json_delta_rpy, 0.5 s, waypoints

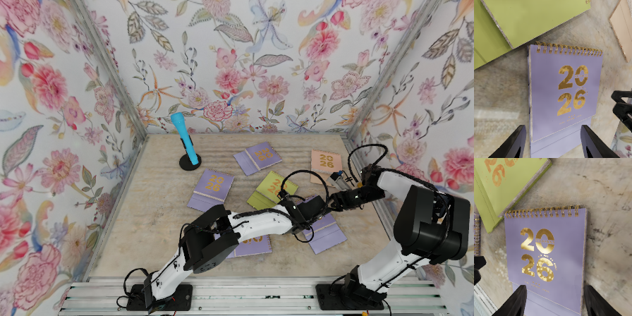R 295 -315 61, 9 54 -84, 32 -81 -49, 56. L 244 -190 68, 40 -38 -83, 34 -78 52, 53. Camera -61 60 798, 64 0 -77, 0 -100 0

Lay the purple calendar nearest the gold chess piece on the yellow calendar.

{"right": {"position": {"x": -1.1, "y": 1.8, "z": 0.8}, "rotation": {"roll": 0.7, "pitch": 0.4, "yaw": -0.2}, "grip": 0.60}, "left": {"position": {"x": 0.3, "y": 1.7, "z": -4.6}, "rotation": {"roll": 0.9, "pitch": 0.4, "yaw": 0.4}, "grip": 0.57}}
